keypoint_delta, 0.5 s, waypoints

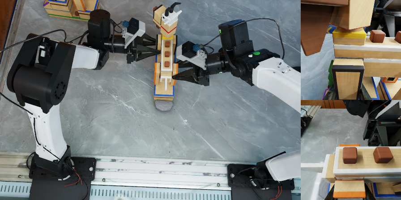R 84 650 310, -87 49 5, 5 -1 100, 32. L 24 677 407, 100 10 -3, -2 -3 -100, 31. Camera 792, 1 95 32, 100 -1 0

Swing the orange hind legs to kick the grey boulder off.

R501504498501499532498500467 L500502500501501531500499468
